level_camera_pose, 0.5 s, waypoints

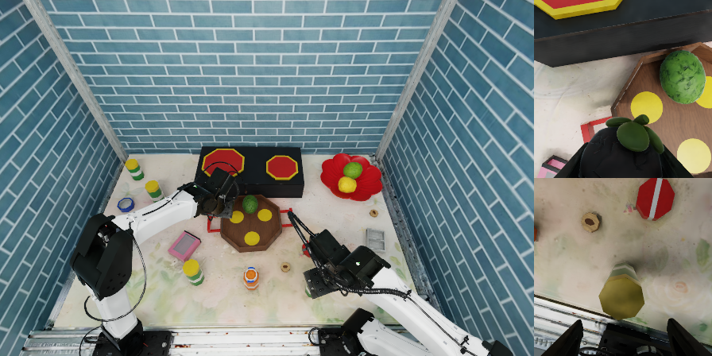R 163 757 258, -9 97 24, 94 0 33, 73. L -147 771 507, 5 87 49, 99 2 -14, 55. Camera 890, 1 77 64, 100 -1 0
R541689314491597524594500533073 L463693377505587549599502486055

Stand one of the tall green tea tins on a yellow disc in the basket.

L475703368533586539577500436036
